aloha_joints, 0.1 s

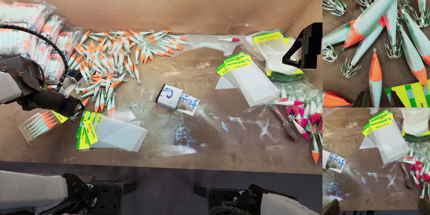R joints -12 77 97 -84 -5 -11, 272 -274 311, 45 -1 -89, 0 -100 1, 93. L joints 26 94 50 -34 15 48, 289 324 30, 28 -15 -95, -40 -91 3, 31. Camera 56 -1 549, 42 4 -91, 4 -100 -2
[0.461, 1.646, 0.865, -0.599, 0.264, 0.843, 0.33, -0.204, 1.342, 1.696, -1.466, -0.087, -0.187, 1.00]

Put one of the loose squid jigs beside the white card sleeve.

[0.439, 1.674, 0.853, -0.534, 0.250, 0.811, 0.32, -0.204, 1.342, 1.696, -1.466, -0.087, -0.187, 1.00]
